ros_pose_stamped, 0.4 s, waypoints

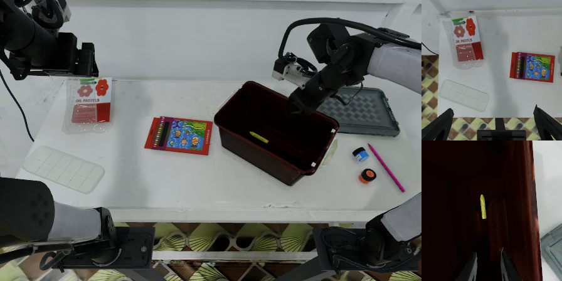R 320 -144 161, 23 30 -93, 74 -67 -3, 25. L 267 350 320, 48 0 -88, -2 -100 -1, 92. Camera -130 75 654, 58 -1 -82, 0 -100 2
right_pose: {position: {x: 0.3202, y: -0.1437, z: 0.1607}, orientation: {x: -0.897, y: -0.397, z: -0.170, w: 0.092}}
right_gripper: {position: 0.0249}
left_pose: {position: {x: 0.2674, y: 0.3498, z: 0.3205}, orientation: {x: -0.969, y: 0.009, z: -0.246, w: 0.001}}
left_gripper: {position: 0.0918}

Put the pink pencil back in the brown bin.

right_pose: {position: {x: 0.2806, y: -0.2984, z: 0.1803}, orientation: {x: -0.951, y: -0.266, z: -0.149, w: 0.050}}
right_gripper: {position: 0.0302}
left_pose: {position: {x: 0.2674, y: 0.3498, z: 0.3206}, orientation: {x: -0.969, y: 0.009, z: -0.247, w: 0.000}}
